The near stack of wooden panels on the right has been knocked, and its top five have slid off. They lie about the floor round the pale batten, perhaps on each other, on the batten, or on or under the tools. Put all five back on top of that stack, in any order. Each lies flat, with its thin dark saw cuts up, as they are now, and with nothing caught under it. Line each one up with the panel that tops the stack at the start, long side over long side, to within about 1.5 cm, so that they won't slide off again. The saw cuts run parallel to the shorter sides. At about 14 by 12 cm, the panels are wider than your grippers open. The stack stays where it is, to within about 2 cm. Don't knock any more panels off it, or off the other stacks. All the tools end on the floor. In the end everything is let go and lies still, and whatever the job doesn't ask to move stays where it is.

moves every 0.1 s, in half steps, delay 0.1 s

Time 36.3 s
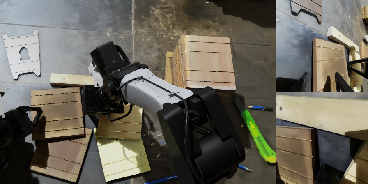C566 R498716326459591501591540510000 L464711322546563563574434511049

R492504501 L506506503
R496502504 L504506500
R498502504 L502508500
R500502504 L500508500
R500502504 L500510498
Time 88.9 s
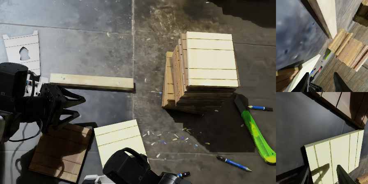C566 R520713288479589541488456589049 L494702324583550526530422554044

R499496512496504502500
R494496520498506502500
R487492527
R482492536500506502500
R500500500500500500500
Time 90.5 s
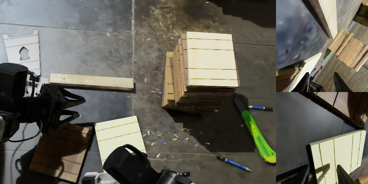C566 R520713289480589540490457590049 L494703324583550525530422554044

R489490511
R488490517
R483490524502502504500
R481488530502502504500
R478488538503504506500
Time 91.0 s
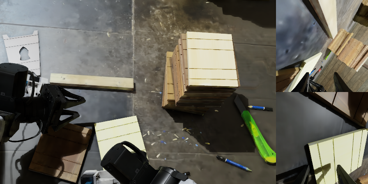C566 R520713290483590539490459591049 L494703324583550525530422554044

R478488544503504506500
R475488550503504506500
R475488554503504506500
R475488554503504506500
R477488550503504506500
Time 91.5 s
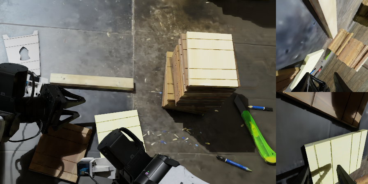C566 R519713297485591539494460591049 L494703324583550525530422554044

R478490542503502506500
R480490536503502506500
R481490532503502506500
R483490532504502504500
R483490532504502504500
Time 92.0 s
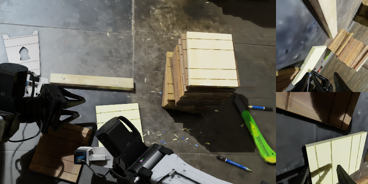C566 R517713302486591539497460592049 L494703324583550525530422554044

R484492535504504504500
R487492531
R489492525
R490492519
R490492515
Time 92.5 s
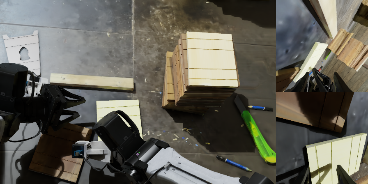C566 R516713305486591540499460591049 L494703324583550525530422554044

R490492515
R490492515
R491492513
R491492513
R493492511
R493492507
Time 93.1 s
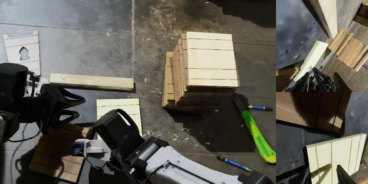C566 R516713306486590540499459591049 L494703324583550525530422554044

R493494505
R496496502
R496496502
hold
hold
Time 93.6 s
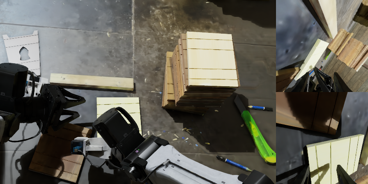C566 R515712307485590541499458591049 L494703324583550525530422554044

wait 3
R500500498
hold
R499500506
R498500516498502500500
R500502518
R502506516496504498500
R505510511
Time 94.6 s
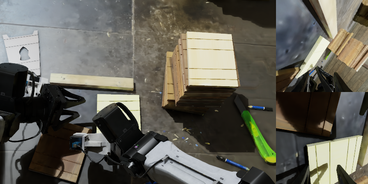C566 R514712309485590541501459591050 L494703324583550525530422554044

R505508513
R505508513
R505506515
R505508515
R505508515
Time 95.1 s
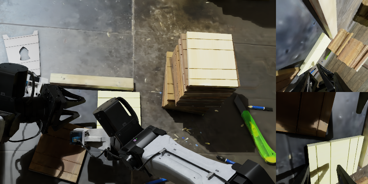C566 R514712312486590540501460591050 L494703324583550525530422554044

R502504516502502498500
R500496520506502499500
R495486532512504501500
R492476541518506504500
R492466543520506506500
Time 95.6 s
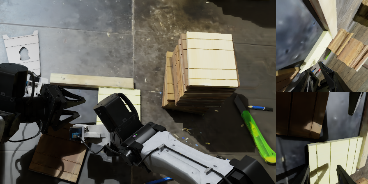C566 R514712314485590541502459591050 L494703324583550525530422554044

R487452551523506506500
R487434549523506508500
R487416549523506508500
R491402549523506508492
R493398550521506506492
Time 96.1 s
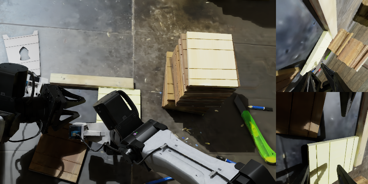C566 R514708314485590541501459591049 L494703324583550525530422554044

R497406554520508504488
R500412558520508502492
R504422565520508502494
R509426571520508500500
R508442563520508500500
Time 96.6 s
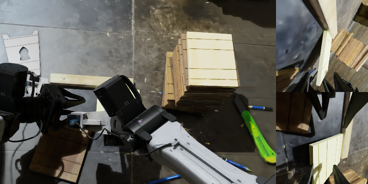C566 R513695317484590540502460592035 L494703324583550525530422554044

R509460555520508500500
R508482539516506498500
R509500515505502494500
R507504507
R506504505
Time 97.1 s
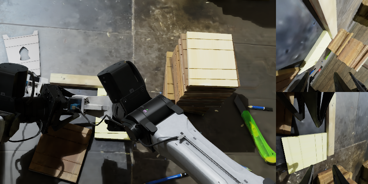C566 R513689324484587548504452588035 L494703324583550525530422554044

R506504505
R504502502
hold
hold
hold
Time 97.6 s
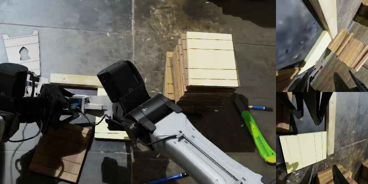C566 R514690324486587548504452588035 L494703324583550525530422554044

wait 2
R502510482498494500500
R504520462494488497500
R512540443498484498500
R520554426500484502500
R512546437502486504500
R491548449497492506513
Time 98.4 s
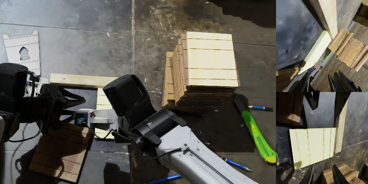C566 R519697315486588546499454589035 L494703324583550525530422554044

R476550461495500506513
R477548466493502505508
R485552464490508503500
R491548471490512501500
R491544471492512501500
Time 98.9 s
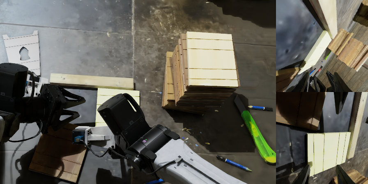C566 R515704311484589543499456590047 L494703324583550525530422554044

R498542476494508499500
R504538482496506502500
R503530488
R503528490
R503528490
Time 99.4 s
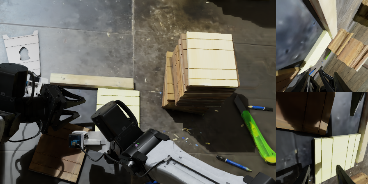C566 R514708309486590542501458591047 L494703324583550525530422554044

R505526488
R507526491
R507522495
R504520498
R506518501
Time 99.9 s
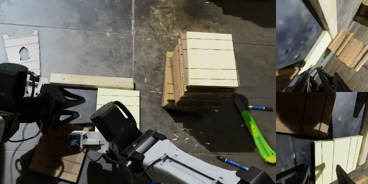C566 R513711310485589542501457590047 L494703324583550525530422554044

R506514499
R504510496
R501506492
R501506492
R503508492
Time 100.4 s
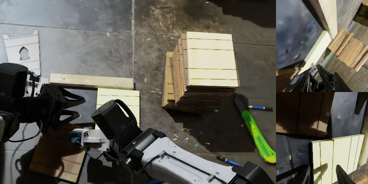C566 R514712311486590542502458590047 L494703324583550525530422554044

R503508492
R503508492
R505506492
R502504496
hold
